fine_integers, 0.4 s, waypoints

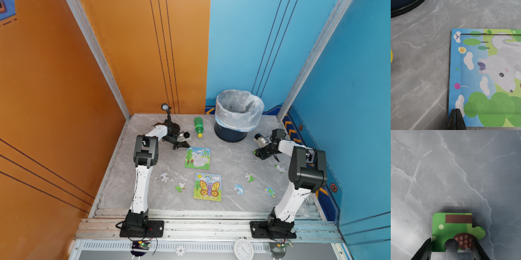R 410 -342 25, 37 19 -91, 49 -87 2, 40. L 465 106 18, -9 -81 -58, -99 10 1, 0. Camera -122 48 897, 64 1 -77, 1 -100 -1
40973,-34228,2498,-28874,-7531,-6372,3995,46484,10638,1807,15535,-17143,7900,0

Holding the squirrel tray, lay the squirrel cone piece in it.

40460,-29475,6233,-28139,-9034,-6585,3628,46003,11008,422,15848,-17229,7361,0
